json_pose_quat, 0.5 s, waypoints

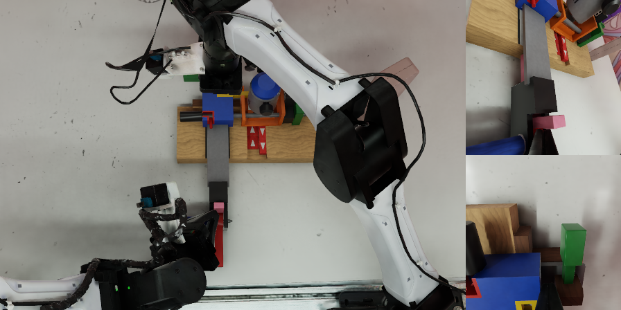R 386 -15 63, 4 4 -100, 100 -1 4, 0. L 153 -1 53, 70 -52 -48, -9 -74 67, 0. Camera 0 0 854, 31 -5 -95, -3 -100 4
{"right": {"position": [0.386, -0.015, 0.063], "rotation": [0.001, -0.709, -0.705, -0.030], "gripper": 0.000}, "left": {"position": [0.153, -0.001, 0.053], "rotation": [0.349, 0.855, 0.101, 0.369], "gripper": 0.000}}

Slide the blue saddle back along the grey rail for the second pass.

{"right": {"position": [0.388, -0.015, 0.064], "rotation": [-0.001, -0.710, -0.703, -0.036]}, "left": {"position": [0.153, -0.001, 0.052], "rotation": [0.348, 0.856, 0.101, 0.370]}}
